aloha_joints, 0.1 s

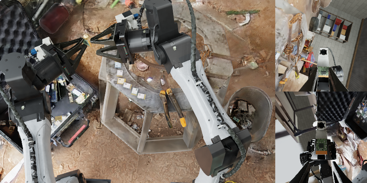R joints 27 104 112 -37 -62 78, 336 125 495, -3 97 -23, -23 -23 -94, 41. L joints 19 66 59 3 60 -106, 350 174 478, 75 -66 -4, 25 23 94, 20. Camera -45 7 1096, 39 2 -92, 4 -100 0
[0.324, 1.149, 1.028, 0.047, 1.048, -1.846, 0.21, 0.467, 1.809, 1.955, -0.652, -1.076, 1.357, 0.44]

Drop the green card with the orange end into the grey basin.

[0.324, 1.149, 1.028, 0.047, 1.048, -1.846, 0.18, 0.497, 1.855, 2.002, -0.649, -1.029, 1.379, 0.43]
